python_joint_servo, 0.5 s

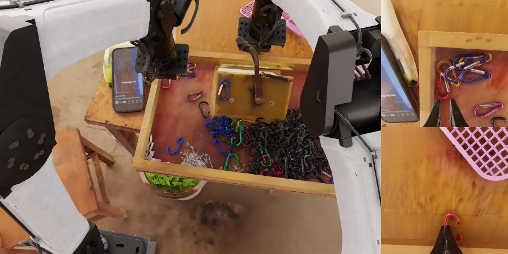R joints 20 151 138 -70 1 18, 500 -48 5, 11 3 -99, 3 -100 -2, 3. L joints -15 110 78 -47 -8 -18, 389 150 43, 21 9 -97, 7 -99 -8, 14. Camera 53 2 554, 38 13 -92, 16 -98 -8
right.servo_j([0.355, 2.634, 2.407, -1.227, 0.021, 0.322])
right.gripper.move(0.003)
left.servo_j([-0.261, 1.925, 1.354, -0.814, -0.143, -0.310])
left.gripper.move(0.014)

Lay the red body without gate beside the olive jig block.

right.servo_j([0.350, 2.613, 2.418, -1.222, 0.058, 0.344])
right.gripper.move(0.000)
left.servo_j([-0.268, 1.938, 1.376, -0.819, -0.163, -0.321])
